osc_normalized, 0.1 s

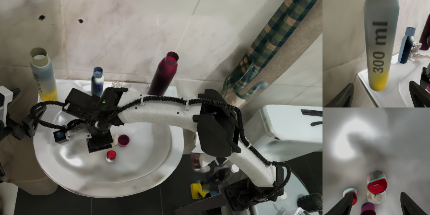R 317 112 -54, 8 14 -99, 100 0 8, 70. L 415 254 70, 62 -78 -5, -78 -62 5, 82. Camera 46 194 701, 36 -38 -85, -35 -90 26

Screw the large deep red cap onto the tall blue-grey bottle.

[0.000, 0.000, 0.000, 0.000, 0.000, 0.000, -0.48, 0.000, 0.003, 0.001, 0.000, 0.000, 0.000, -0.75]
